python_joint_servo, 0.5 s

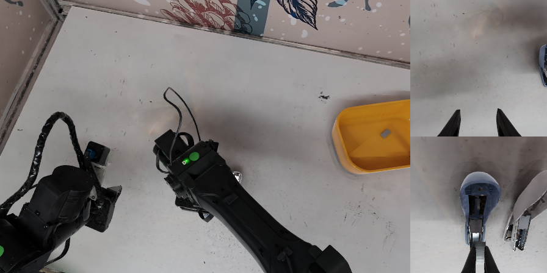R joints 51 133 112 -75 3 49, 272 22 41, -4 -11 -99, 3 -99 10, 11. L joints -25 56 39 -39 -8 -13, 245 219 133, 57 -10 -82, -17 -99 1, 44. Camera 157 5 760, 35 7 -93, 21 -98 0
right.servo_j([0.895, 2.315, 1.953, -1.304, 0.046, 0.861])
right.gripper.move(0.011)
left.servo_j([-0.439, 0.974, 0.686, -0.681, -0.143, -0.226])
left.gripper.move(0.044)

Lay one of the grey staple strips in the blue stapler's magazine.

right.servo_j([0.897, 2.321, 1.935, -1.286, 0.043, 0.864])
right.gripper.move(0.004)
left.gripper.move(0.043)
